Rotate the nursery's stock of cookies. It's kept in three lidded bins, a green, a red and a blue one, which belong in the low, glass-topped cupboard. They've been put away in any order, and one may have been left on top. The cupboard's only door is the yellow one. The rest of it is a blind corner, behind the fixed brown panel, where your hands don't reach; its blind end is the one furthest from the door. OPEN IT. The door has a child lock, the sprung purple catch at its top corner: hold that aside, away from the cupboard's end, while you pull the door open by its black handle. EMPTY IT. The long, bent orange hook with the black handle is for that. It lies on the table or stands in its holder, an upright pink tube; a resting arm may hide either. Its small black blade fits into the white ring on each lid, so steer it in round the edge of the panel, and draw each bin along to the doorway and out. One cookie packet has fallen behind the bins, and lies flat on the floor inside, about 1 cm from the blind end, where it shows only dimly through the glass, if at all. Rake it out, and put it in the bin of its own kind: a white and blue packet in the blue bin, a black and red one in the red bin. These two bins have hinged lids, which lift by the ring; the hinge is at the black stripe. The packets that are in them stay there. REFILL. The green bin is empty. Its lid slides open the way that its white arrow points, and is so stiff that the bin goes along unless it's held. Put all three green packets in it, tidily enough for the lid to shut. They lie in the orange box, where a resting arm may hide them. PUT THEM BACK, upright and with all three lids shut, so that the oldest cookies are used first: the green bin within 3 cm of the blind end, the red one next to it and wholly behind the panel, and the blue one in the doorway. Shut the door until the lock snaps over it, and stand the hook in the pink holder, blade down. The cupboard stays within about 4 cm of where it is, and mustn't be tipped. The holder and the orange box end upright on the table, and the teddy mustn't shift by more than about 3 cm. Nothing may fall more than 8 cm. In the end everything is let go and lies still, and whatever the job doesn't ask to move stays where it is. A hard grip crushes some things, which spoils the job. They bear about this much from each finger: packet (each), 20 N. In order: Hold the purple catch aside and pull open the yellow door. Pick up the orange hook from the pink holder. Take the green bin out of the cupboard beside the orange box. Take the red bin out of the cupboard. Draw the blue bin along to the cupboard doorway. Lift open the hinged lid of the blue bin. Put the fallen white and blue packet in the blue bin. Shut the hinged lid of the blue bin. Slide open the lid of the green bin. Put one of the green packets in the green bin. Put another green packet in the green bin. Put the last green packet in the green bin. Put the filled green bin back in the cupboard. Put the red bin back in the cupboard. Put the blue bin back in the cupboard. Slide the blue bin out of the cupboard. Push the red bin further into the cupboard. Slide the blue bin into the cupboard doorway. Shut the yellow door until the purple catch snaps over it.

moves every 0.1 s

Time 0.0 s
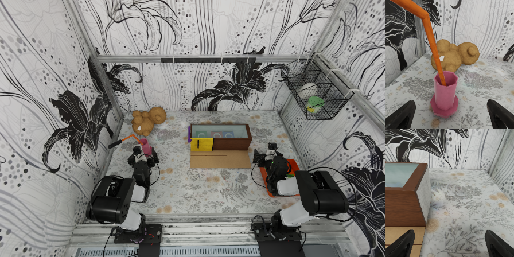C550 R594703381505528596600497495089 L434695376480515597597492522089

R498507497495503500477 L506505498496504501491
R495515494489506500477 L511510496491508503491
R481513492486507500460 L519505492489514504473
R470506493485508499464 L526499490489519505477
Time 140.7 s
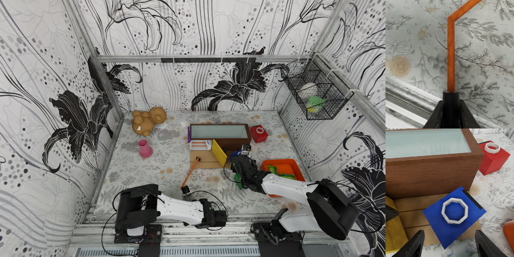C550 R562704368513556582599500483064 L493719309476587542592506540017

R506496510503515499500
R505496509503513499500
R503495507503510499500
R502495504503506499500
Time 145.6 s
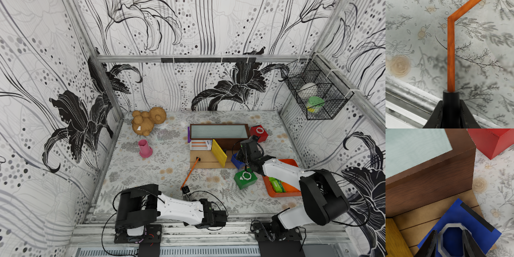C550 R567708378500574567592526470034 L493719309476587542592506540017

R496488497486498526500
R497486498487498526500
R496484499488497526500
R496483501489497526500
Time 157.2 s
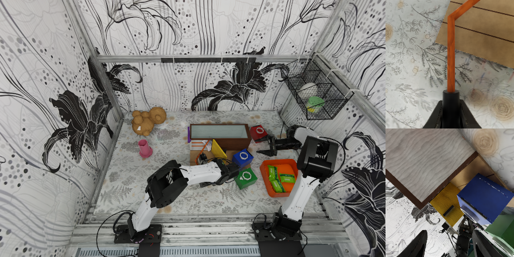C550 R584699384413545520519568429058 L510717347471587540592515535017

L477490481498502502490
L477490479498503502490
L479491478498504501490
L479491477499504501490
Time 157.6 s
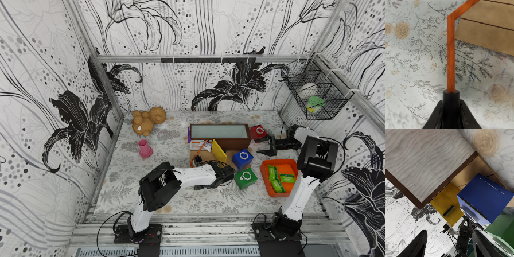C550 R584699384413545520519568429058 L503715342469587539592518534017

L480491477499504501490
L480492478499504501490
L480493479499504501490
L479493479499504501490
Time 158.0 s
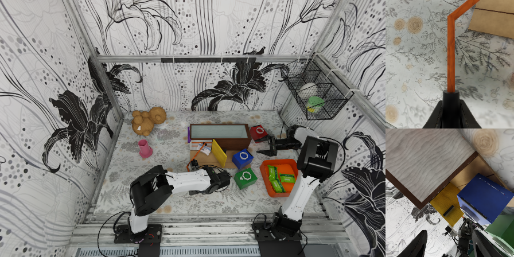C550 R584699384413545520519568429058 L497714336469587539593520530017

L479493479499505501490
L478494479500505501490
L478494479500506500490
L478495479500506500490
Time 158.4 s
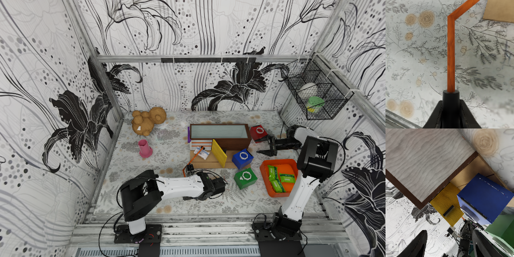C550 R584699384413545520519568429058 L492713330469587539594522526017

L479495480500506500490
L480496481500506500490
L480497481500506500490
L479498483500506500490
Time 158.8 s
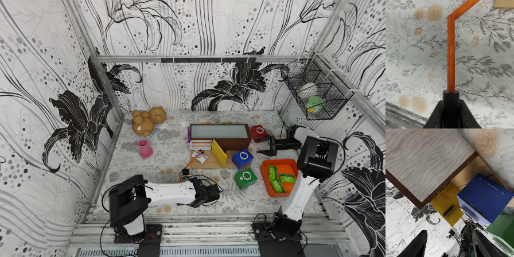C550 R584699384413545520519568429058 L485712324471587541595522520017

L481498485500505500490
L483499487500504500490
L488499491500503500490
L488500492500503500490
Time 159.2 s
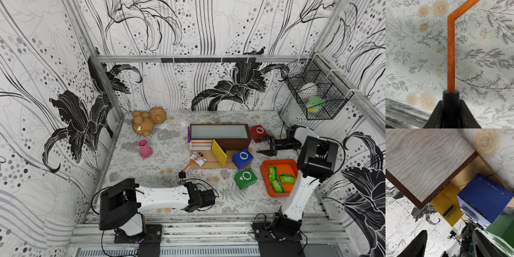C550 R584699384413545520519568429058 L482712321473587542596522517017

L489500492
L488500491500503500490
L488499491500503499490
L487500491500503500490
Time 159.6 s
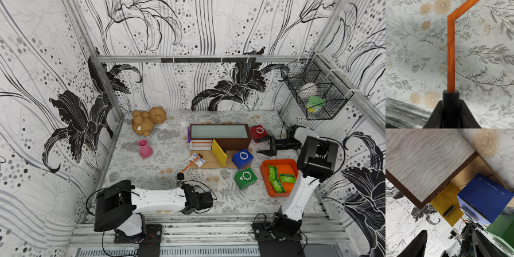C550 R584699384413545520519568429058 L480712319474587542597522514017

L489500493
L491500494
L493500496
L493500496
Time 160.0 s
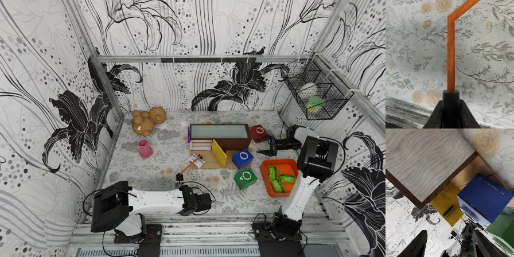C550 R584699384413545520519568429058 L479712318475587543597522513017

L493500497
L494500497
L495500498
L498500499
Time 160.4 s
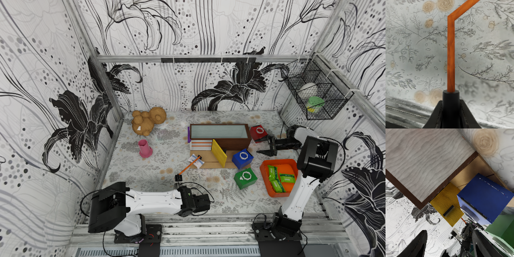C550 R584699384413545520519568429058 L477712317475587543597522513017

hold
hold
hold
R501502502502501496500 L498500499501501499490
R502504504504501492500 L497500498
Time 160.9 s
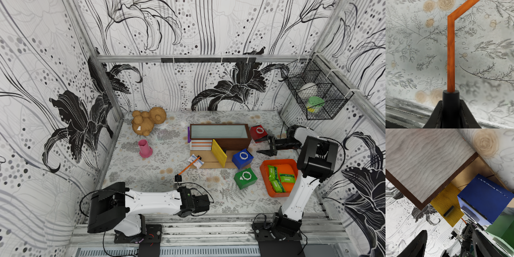C550 R584700385413545521519568429058 L477712317475587543597522512017

R501504503508501485500 L494501496501502499490
R500501501512502479500 L492501495501502499490
R496495499515501475500 L489502494501503499490
R496491501517501473500 L488502494501503498490
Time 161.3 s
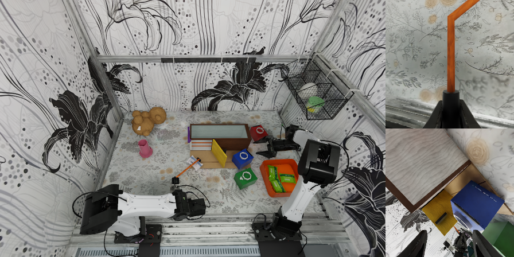C550 R583701383421557525529570434058 L473713315477587544597521508017

R498494502517502472500 L491501496
R499497502516503472500 L495501498
R500498502516503472500 L499499500501500498490
R501497503517503472500 L500497501501499496490
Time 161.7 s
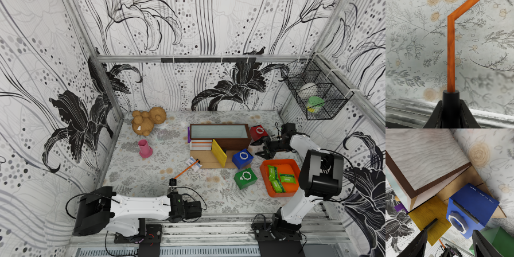C550 R580701380436570532547568443058 L471713314479587544598520507017

R502496504518503472500 L502492504502497492490
R503495504518504472500 L502490506503495489490
R503494505518504472500 L499492511504490490490
R503494505519504472500 L495495515504485491490
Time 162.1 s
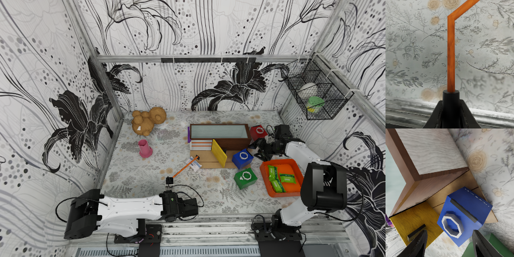C550 R577702378452578539561562451058 L471710314486588546599511510017

R504493506519504472500 L493498519504481493490
R505492506520505472500 L493500522504479494490
R505491507520505473500 L494500523504479494490
R505490507521506473500 L495501524504479494490
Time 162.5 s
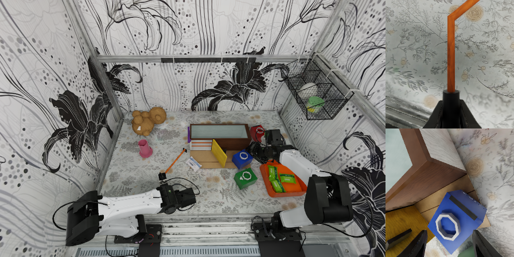C550 R574703375473582550578549461058 L466710320479588543594507533017

R504489507521506474500 L500500518504486495490
R504488507521506475500 L505499512504492496490
R503487507522506475500 L508497508504497496490
R503486506522505476500 L508497508504498497490
